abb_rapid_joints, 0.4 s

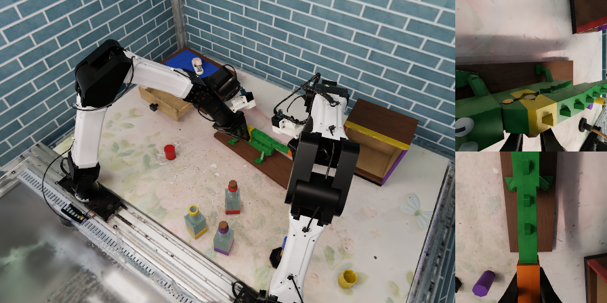R joints 18 120 103 -70 -9 -63, 391 -154 108, 1 17 -99, 99 -16 -2, 18. L joints -25 115 76 -19 28 -28, 394 26 75, 22 -62 -75, -18 -78 59, 19. Camera -164 -296 817, 51 35 -78, 57 -82 0
T_ROB_R: MoveAbsJ [17.6,119.9,103.1,-69.8,-9.0,-63.2], vmax, fine, tool0;
T_ROB_R: g_MoveTo 18.0;
T_ROB_L: MoveAbsJ [-25.4,114.7,75.7,-19.0,27.9,-27.7], vmax, fine, tool0;
T_ROB_L: g_MoveTo 19.5;

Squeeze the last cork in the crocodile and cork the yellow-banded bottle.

T_ROB_R: MoveAbsJ [18.1,119.0,119.0,-80.9,-20.4,-60.8], vmax, fine, tool0;
T_ROB_R: g_MoveTo 13.9;
T_ROB_L: MoveAbsJ [-25.4,113.4,75.1,-19.2,27.0,-28.3], vmax, fine, tool0;
T_ROB_L: g_MoveTo 6.8;
